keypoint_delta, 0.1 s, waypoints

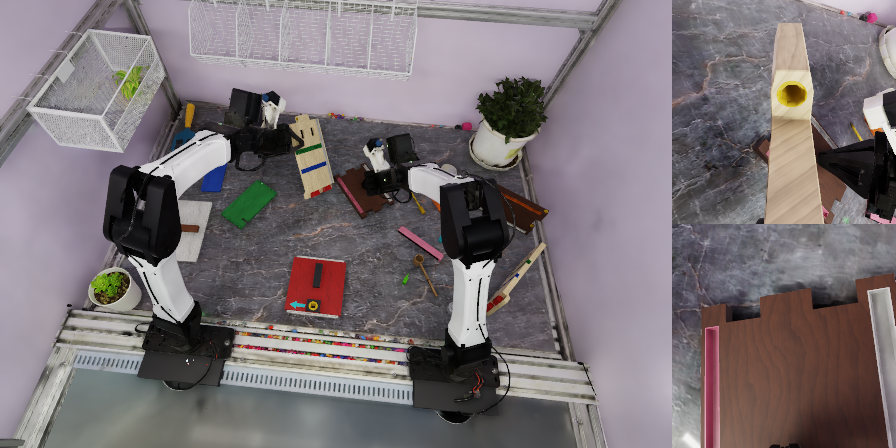R 105 851 623, -48 78 41, 86 31 41, 0. L -83 705 640, 65 61 46, 76 -58 -29, 12. Camera 888, 2 87 50, 100 -2 0

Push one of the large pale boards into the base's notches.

R500499500500500499500500499 L526481520508476509528460511
